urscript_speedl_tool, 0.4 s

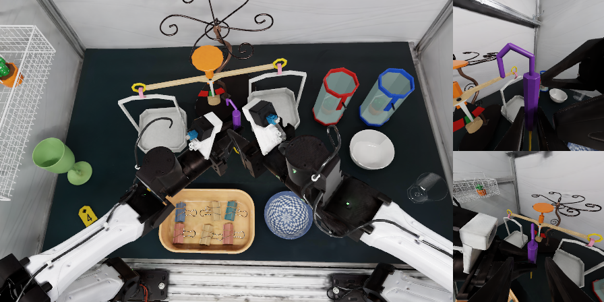R -3 544 280, -62 24 75, 77 1 63, 46. L -19 590 301, 76 0 65, 65 0 -76, 14. Camera 876, -6 92 39, 100 7 0

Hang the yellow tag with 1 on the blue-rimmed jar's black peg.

speedl(in_tool([-0.042, 0.032, -0.064, -0.23, -0.03, 0.29]), a=5) # right
rq_move(80) # right
speedl(in_tool([0.041, -0.045, -0.080, 0.30, 0.04, -0.09]), a=5) # left
rq_move(255) # left
